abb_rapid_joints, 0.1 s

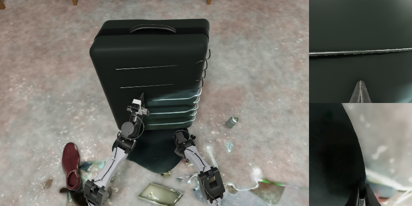R joints 23 121 89 -52 9 55, 395 -179 19, 14 -10 -98, -54 -84 1, 10. L joints -29 115 114 22 -13 4, 551 57 481, 91 -25 32, -26 -96 -1, 0. Camera 16 -13 1436, 46 1 -89, 0 -100 -1
T_ROB_R: MoveAbsJ [22.8,121.2,89.1,-51.9,9.3,54.6], vmax, fine, tool0;
T_ROB_R: g_MoveTo 9.8;
T_ROB_L: MoveAbsJ [-29.0,115.5,113.6,21.6,-13.4,4.4], vmax, fine, tool0;
T_ROB_L: g_MoveTo 0.0;

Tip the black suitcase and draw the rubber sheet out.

T_ROB_R: MoveAbsJ [22.4,121.5,88.1,-50.3,8.7,53.7], vmax, fine, tool0;
T_ROB_R: g_MoveTo 0.0;
T_ROB_L: MoveAbsJ [-28.4,116.9,115.4,17.2,-13.0,3.0], vmax, fine, tool0;
